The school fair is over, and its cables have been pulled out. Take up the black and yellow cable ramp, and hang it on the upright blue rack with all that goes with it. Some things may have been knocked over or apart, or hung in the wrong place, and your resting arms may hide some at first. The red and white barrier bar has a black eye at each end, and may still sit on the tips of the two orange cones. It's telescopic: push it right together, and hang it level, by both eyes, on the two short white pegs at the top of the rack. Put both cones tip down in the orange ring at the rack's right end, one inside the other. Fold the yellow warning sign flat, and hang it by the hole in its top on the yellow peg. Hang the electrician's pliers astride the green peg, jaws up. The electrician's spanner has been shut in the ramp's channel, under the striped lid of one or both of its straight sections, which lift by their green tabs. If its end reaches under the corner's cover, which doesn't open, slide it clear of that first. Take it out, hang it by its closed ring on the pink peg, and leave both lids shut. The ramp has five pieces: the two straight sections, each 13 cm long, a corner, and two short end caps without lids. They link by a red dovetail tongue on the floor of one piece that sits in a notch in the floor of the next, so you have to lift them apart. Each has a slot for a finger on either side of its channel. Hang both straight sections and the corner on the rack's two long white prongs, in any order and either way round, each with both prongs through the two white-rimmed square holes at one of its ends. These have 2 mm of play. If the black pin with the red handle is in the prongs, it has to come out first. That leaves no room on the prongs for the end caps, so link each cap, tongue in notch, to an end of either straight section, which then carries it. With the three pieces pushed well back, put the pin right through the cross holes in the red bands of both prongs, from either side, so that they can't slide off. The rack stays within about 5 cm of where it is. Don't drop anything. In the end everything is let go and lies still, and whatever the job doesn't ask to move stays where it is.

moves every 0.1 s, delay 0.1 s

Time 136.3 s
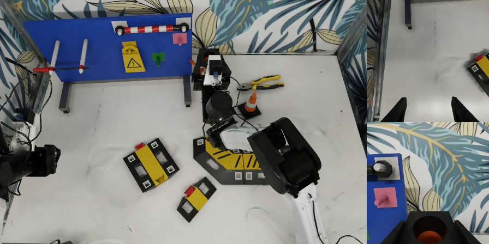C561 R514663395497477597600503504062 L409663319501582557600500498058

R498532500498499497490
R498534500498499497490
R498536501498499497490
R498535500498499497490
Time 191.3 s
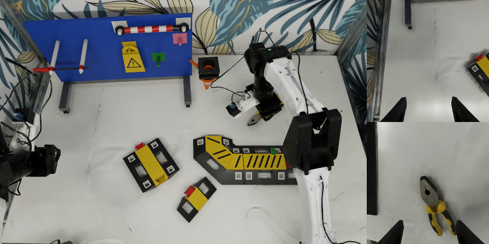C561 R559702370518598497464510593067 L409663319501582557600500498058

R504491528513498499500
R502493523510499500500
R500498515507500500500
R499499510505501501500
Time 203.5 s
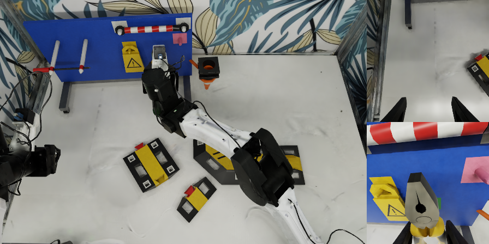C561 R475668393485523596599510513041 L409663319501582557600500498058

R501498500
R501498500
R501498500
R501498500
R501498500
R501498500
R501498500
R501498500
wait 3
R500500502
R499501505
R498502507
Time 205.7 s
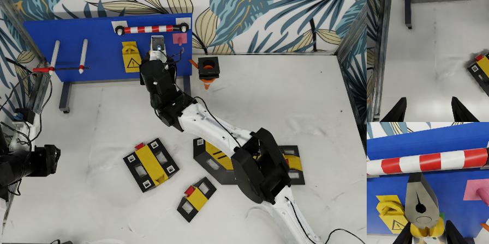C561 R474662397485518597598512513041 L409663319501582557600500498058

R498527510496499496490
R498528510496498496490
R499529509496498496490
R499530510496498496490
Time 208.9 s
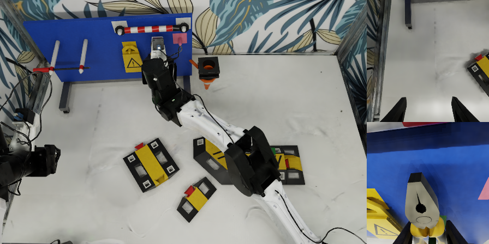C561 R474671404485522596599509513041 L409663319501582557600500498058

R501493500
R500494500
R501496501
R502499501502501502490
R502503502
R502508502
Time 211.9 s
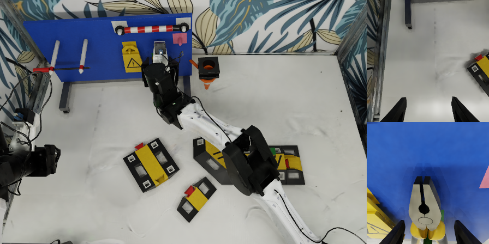C561 R475675404486521597599509512064 L409663319501582557600500498058

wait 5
R499497497
R498496494
R499495492
R500495492
R500489490
R498480489503499504500
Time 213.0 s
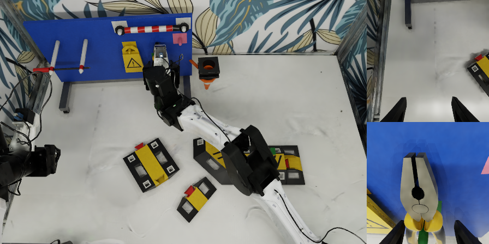C561 R476680403488525596599507511064 L409663319501582557600500498058

R498474488504499504500
R498467488505500505500
R500458489507501507500
R500454488508501508500
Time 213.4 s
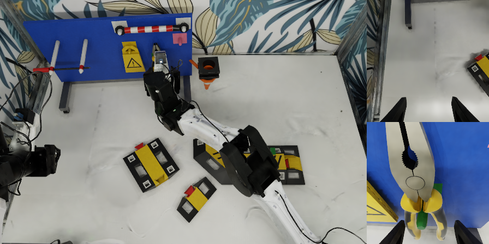C561 R476683401488526596599506511064 L409663319501582557600500498058

R501457480507501508500
R502462473505501507500
R503482461495498504500
R504500454487496502500
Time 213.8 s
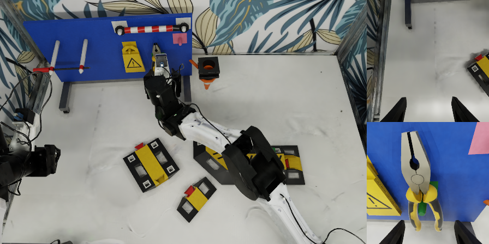C561 R477681394488526596599505511064 L409663319501582557600500498058

R526506448476497500500
R545508444468497498500
R561503438463498497500
R568497435461498498500
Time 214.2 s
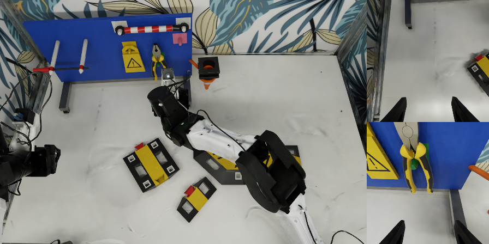C561 R487685377487551585599504513064 L409663319501582557600500498058

R572501435459498497500
R573510432456497496500
R574519434454497495492
R576524434452497494492
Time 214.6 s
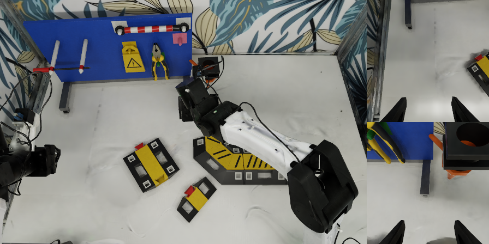C561 R509683363489577562599505510061 L409663319501582557600500498058

R577524436451497494487
R577520437452496494491
R574511441454496496488
R571508444455496496492
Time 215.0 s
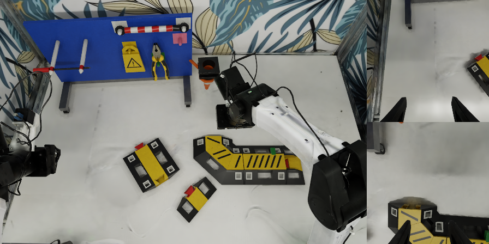C561 R535690351496597524600503505045 L409663319501582557600500498058

R570512449456497496488
R569518452456499496492
R557518463464501498491
R544514475473503500495
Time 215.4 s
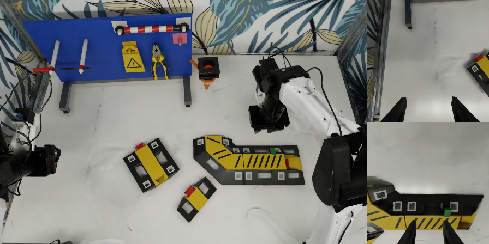C561 R560696345501599490600499500032 L409663319501582557600500498058

R521505480482502501500
R505497482488500502500
R496493481491499502500
R495492483493499503500
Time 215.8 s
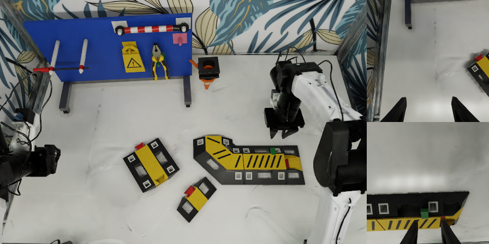C561 R566699344502598480600498498030 L409663319501582557600500498058

R495493484493499503500
R495493484493499503500
R496493486494499502500
R497495489496500501500
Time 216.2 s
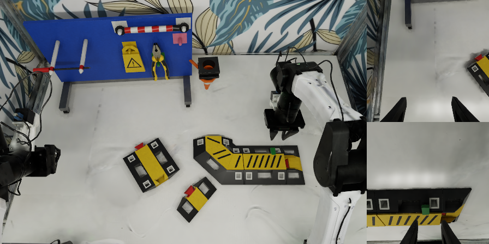C561 R566698342500597476600500498030 L409663319501582557600500498058

R498496493
R499497496
R500498498
R500498500
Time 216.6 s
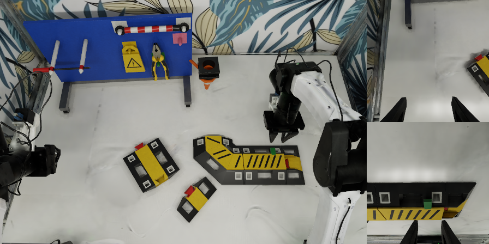C561 R565698340499596474600500499030 L409663319501582557600500498058

hold
hold
hold
hold
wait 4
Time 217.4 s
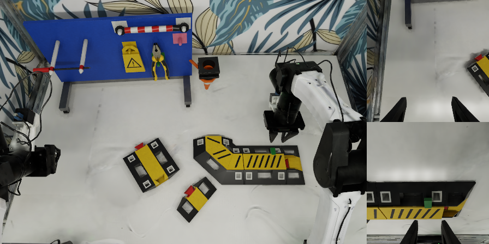C561 R565697340499597474600500499030 L409663319501582557600500498058

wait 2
R498511502502500500500
R496519504504500501500
R495524506505499501500
R496522507505500501500
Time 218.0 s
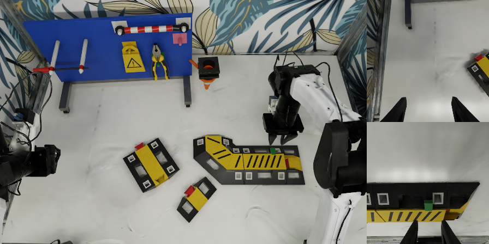C561 R564701338500597474600500499030 L409663319501582557600500498058

R497517506504500501500
R498513504
R498510502502500501500
R499509500501500501500
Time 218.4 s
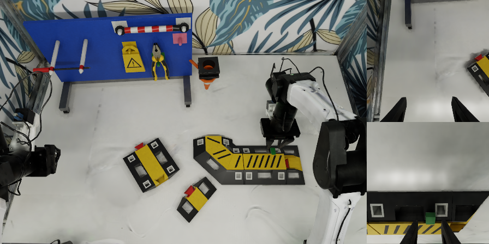C561 R564706338500597475600500499030 L409663319501582557600500498058

R499508499500500501500
R499507498
R499507498499500501500
R499505499
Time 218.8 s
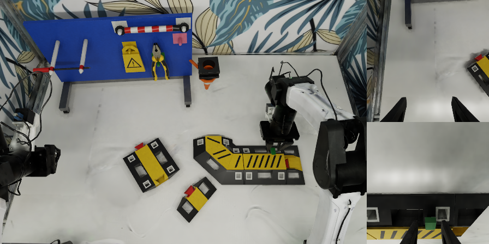C561 R564708336500597474600500499030 L409663319501582557600500498058

R499503502
R499503502500500501495
R499503502500500501495
R499503502500500501494
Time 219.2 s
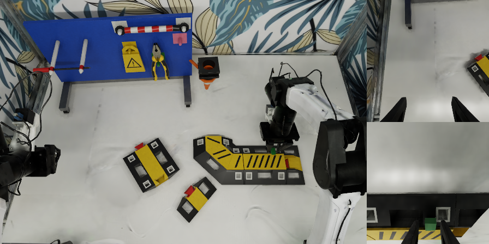C561 R564708336500597474600500499025 L409663319501582557600500498058

R499503502500500501494
R499503502500500501494
R499503502500500500494
R500503501500500500494
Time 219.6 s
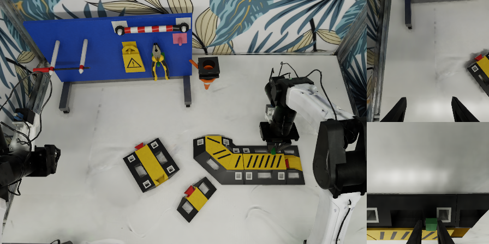C561 R564708336499597474600500499017 L409663319501582557600500498058

R500503501500500500494
R499502501500500501495
R499502501
R499502501
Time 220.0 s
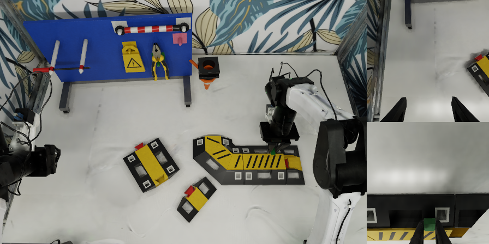C561 R564708336500597474600500499014 L409663319501582557600500498058

R499502501500500501507
R499502501
R499502501
R499502501
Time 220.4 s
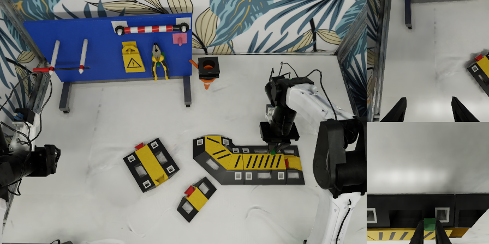C561 R564708336499597474600500499014 L409663319501582557600500498058

R499502501
R498502501
R498502501
R498502501
R499502501
R499502501
R499502500
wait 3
R499501505506500500500
R499500511512500500500
R499498511516501500500
R499496511518501500500
R499494510518501499500
R499491510518501499500
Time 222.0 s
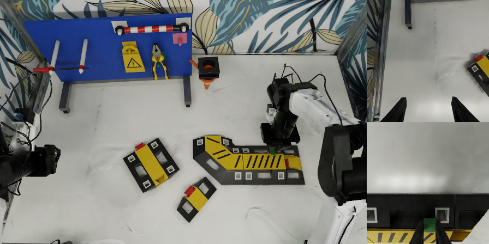C561 R564708336498599484600502499014 L409663319501582557600500498058

R499489510519501498500
R499487510519501498500
R500484510519501498500
R500482510519501498500
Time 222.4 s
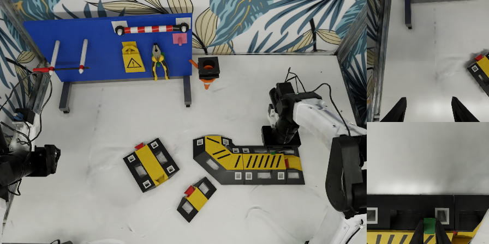C561 R564708337498600497600502499014 L409663319501582557600500498058

R500480509520501498500
R500479509521501498500
R500478508521501498500
R500479508520501498500
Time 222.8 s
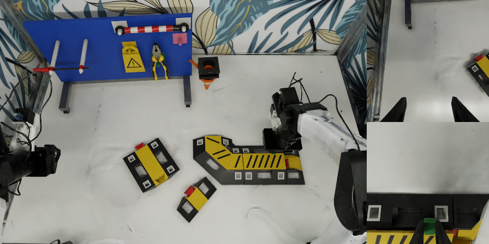C561 R564706337498599511600502500014 L409663319501582557600500498058

R500479507520502498500
R500479507520502498500
R500478506520502498500
R500478505520502498500
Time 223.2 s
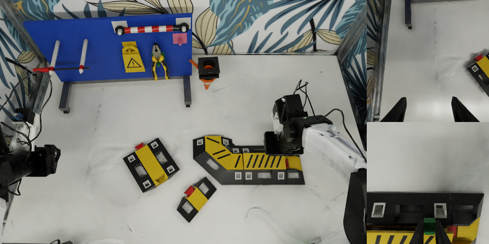C561 R564704336498597525600502500014 L409663319501582557600500498058

R500478505520502498500
R501477505520502498500
R501477505520503498500
R502477504520503498500
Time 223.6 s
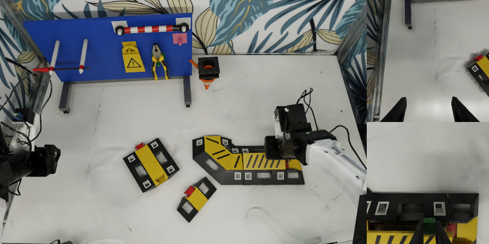C561 R564702336498592538600502501014 L409663319501582557600500498058

R502476504521503499500
R503476504521503499500
R503476503522503499500
R503476503522504499500
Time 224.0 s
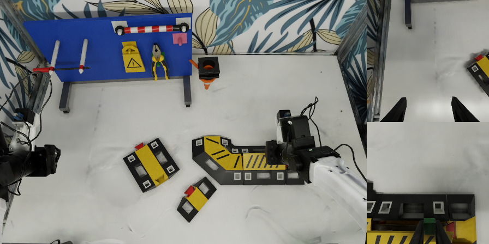C561 R563700335498586551600502501014 L409663319501582557600500498058

R503475503522504499500
R503475503522504499500
R503474503523504499500
R504472503525504499500
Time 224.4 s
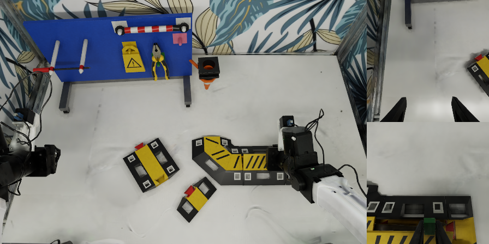C561 R563698333498577564600502501014 L409663319501582557600500498058

R504477501520504499500
R504481500516504499500
R504484500512504499500
R504487498510503499500
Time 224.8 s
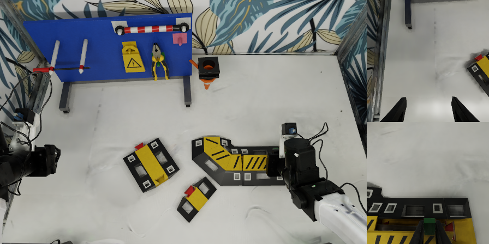C561 R563697332498569572600501501014 L409663319501582557600500498058

R504489497508503499500
R504491495507503499500
R504492495506503499500
R505492496505503499500
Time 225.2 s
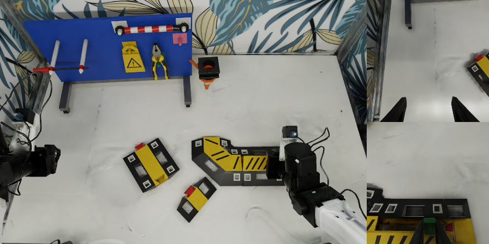C561 R563696331498566575600502502014 L409663319501582557600500498058

R505493497504503499500
R505493498504503499500
R505493498504503499500
R505493498504503499500
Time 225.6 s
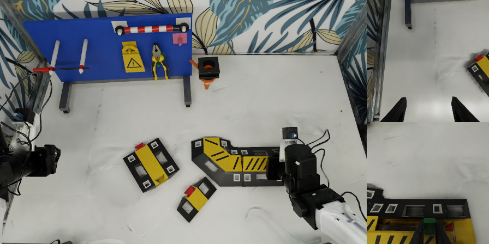C561 R563696330498565576600502502014 L409663319501582557600500498058

R505493499503503499500
R504493501503503499500
R504494502502503499500
R504494503502503499500
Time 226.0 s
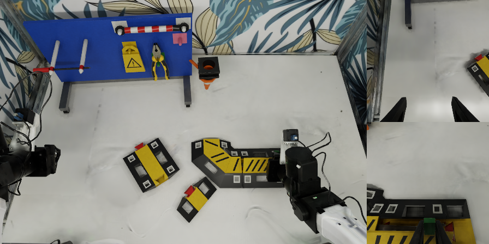C561 R563696329498565576600501502014 L409663319501582557600500498058

R504495503502502499500
R504495503502502499500
R503495503
R502496503
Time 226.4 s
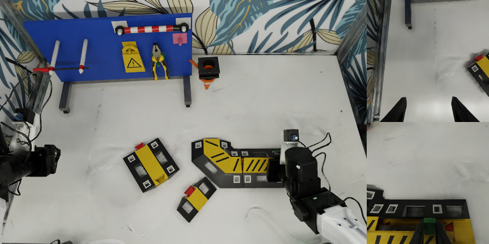C561 R563696329499565576600501501014 L409663319501582557600500498058

R502496503
R502496503
R502496503
R501496503
R500497503
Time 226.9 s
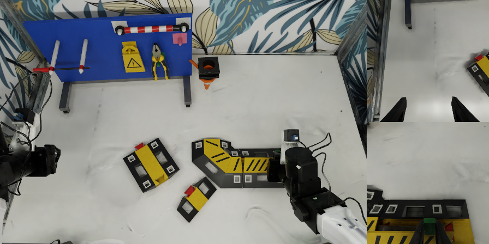C561 R563696329499564577600501500014 L409663319501582557600500498058

R500497503
R500497503
R499497503
R498497502
R499497502
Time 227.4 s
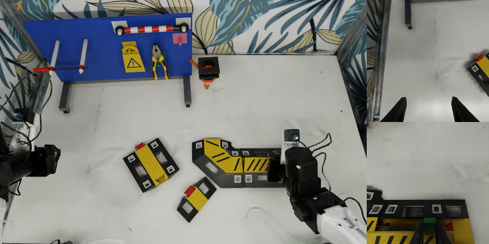C561 R564695329500564577600500500014 L409663319501582557600500498058

R499497502
R499498502
R498498502
R499498502
R499499501
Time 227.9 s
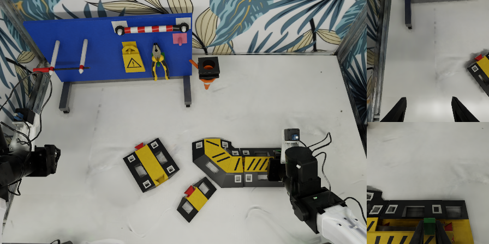C561 R564695330500564577600500500014 L409663319501582557600500498058

hold
R498499501
R498499501
hold
R499499501501500501517
R499499501501500501517
R499501499500500501511
R500509493496499500500
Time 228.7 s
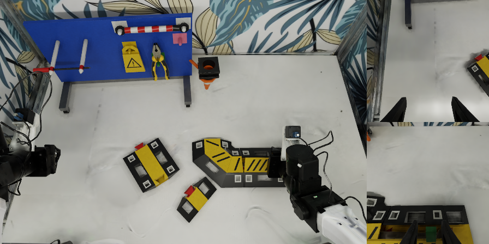C561 R563692332500560580600501500030 L409663319501582557600500498058

R501513491495499499500
R501512491495499499500
R501522484482498499500
R502531477468498498500
R501524484466498499500
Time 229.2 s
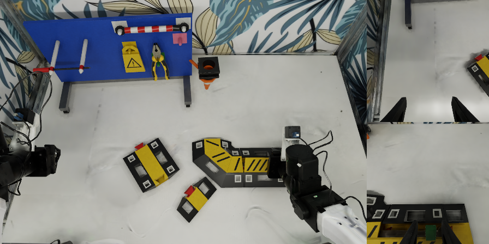C561 R564695330500568573600500500030 L409663319501582557600500498058

R500513491470498500500
R500509492474499500500
R500509491475499500500
R500508491475499500500
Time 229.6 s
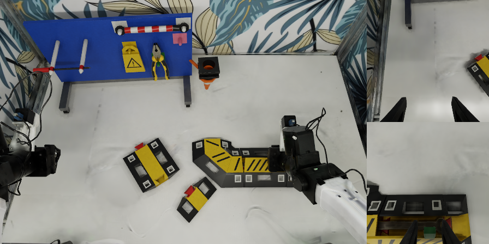C561 R564696332501583555600499500030 L409663319501582557600500498058

R501507492476499501500
R501506492477499501500
R501506491477499501500
R499506492478498501500
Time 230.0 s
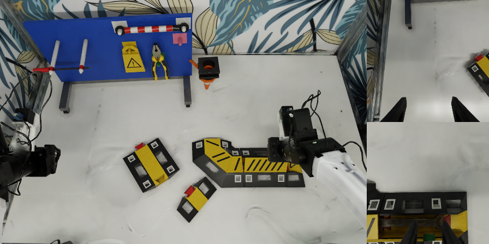C561 R564695334501592539600500498030 L409663319501582557600500498058

R499505493479498501500
R499509492480498501500
R500512491480498500500
R500517488479498500500
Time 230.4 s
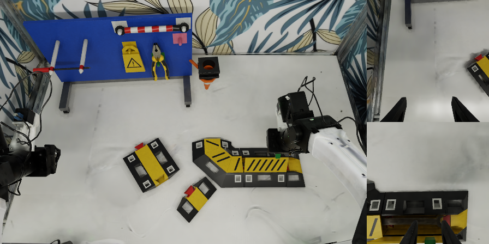C561 R564696336500597525600500498030 L409663319501582557600500498058

R500518487478498500500
R500518492481498501500
R500517497483499501500
R500513496488499501500
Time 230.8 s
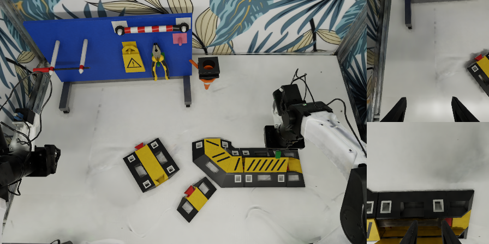C561 R564701337500599511600500498030 L409663319501582557600500498058

R500508493491498501500
R500502482494498501500
R499500477495498501500
R500498470496498500500
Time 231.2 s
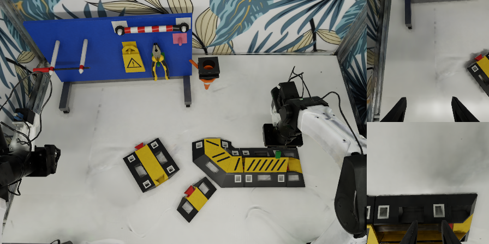C561 R564702337501600508600500498030 L409663319501582557600500498058

R499495467497498501500
R500493469
R499493471498499501500
R498495471
